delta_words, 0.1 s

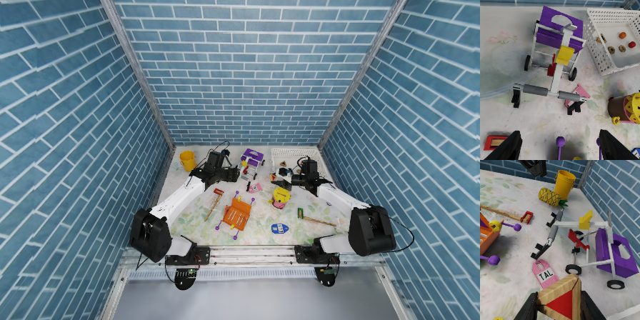R 190 690 465, -84 41 35, 25 -28 93, 41. L -35 661 478, 46 69 56, 89 -31 -34, 76. Camera 864, 1 76 65, 100 -1 0

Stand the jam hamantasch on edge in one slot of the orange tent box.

R left 18 up 14 near 22 tipaway 6 ccw 4 tipleft 4 close 10 L right 38 up 15 near 13 tipnear 9 cw 6 tipright 3 close 7
